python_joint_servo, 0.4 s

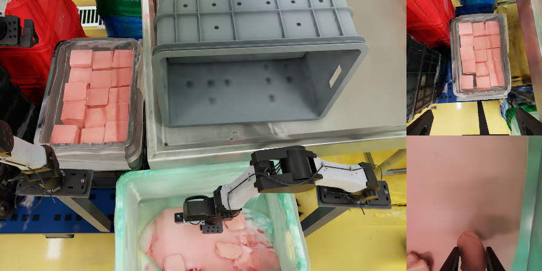R joints 99 147 78 -10 2 2, -61 -10 -211, -1 20 -98, 99 10 1, 31. L joints 13 75 97 -83 6 11, 270 486 277, 48 1 -88, 1 -100 -1, 95. Camera -317 7 938, 45 0 -89, 3 -100 2
right.servo_j([1.724, 2.567, 1.368, -0.179, 0.028, 0.039])
right.gripper.move(0.031)
left.servo_j([0.232, 1.317, 1.689, -1.455, 0.102, 0.197])
left.gripper.move(0.095)

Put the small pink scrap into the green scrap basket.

right.servo_j([1.715, 2.644, 1.439, -0.170, 0.007, -0.006])
right.gripper.move(0.024)
